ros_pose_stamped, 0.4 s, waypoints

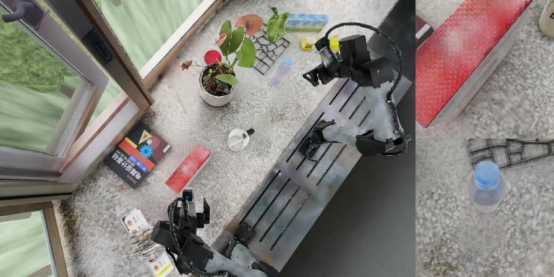R 226 -401 313, 51 -14 -85, -26 -97 0, 92. L 281 270 294, 39 -52 -76, -79 -61 2, 93. Camera 273 191 1168, 11 -15 -98, -78 -63 0
right_pose: {position: {x: 0.2259, y: -0.4015, z: 0.3131}, orientation: {x: 0.953, y: -0.126, z: 0.271, w: 0.037}}
right_gripper: {position: 0.0924}
left_pose: {position: {x: 0.2807, y: 0.2705, z: 0.2938}, orientation: {x: 0.844, y: -0.409, z: 0.308, w: 0.158}}
left_gripper: {position: 0.0927}

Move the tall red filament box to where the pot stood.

right_pose: {position: {x: 0.2265, y: -0.4014, z: 0.3136}, orientation: {x: 0.954, y: -0.126, z: 0.271, w: 0.037}}
right_gripper: {position: 0.0932}
left_pose: {position: {x: 0.2775, y: 0.2803, z: 0.2843}, orientation: {x: 0.859, y: -0.400, z: 0.287, w: 0.141}}
left_gripper: {position: 0.0931}
